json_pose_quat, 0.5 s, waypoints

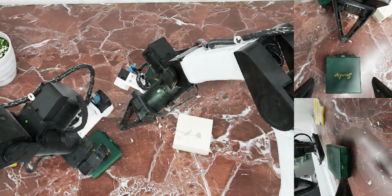R 243 39 58, -36 75 -56, 37 -43 -82, 0. L 188 106 95, 37 -40 -84, -73 -69 0, 94. Camera -119 -12 727, 55 0 -83, -1 -100 0
{"right": {"position": [0.243, 0.039, 0.058], "rotation": [0.464, -0.844, -0.259, 0.072], "gripper": 0.000}, "left": {"position": [0.188, 0.106, 0.095], "rotation": [0.113, 0.881, -0.380, 0.259], "gripper": 0.094}}

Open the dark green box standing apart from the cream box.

{"right": {"position": [0.232, 0.051, 0.031], "rotation": [0.463, -0.844, -0.262, 0.071], "gripper": 0.001}, "left": {"position": [0.181, 0.114, 0.059], "rotation": [0.111, 0.883, -0.378, 0.256], "gripper": 0.095}}
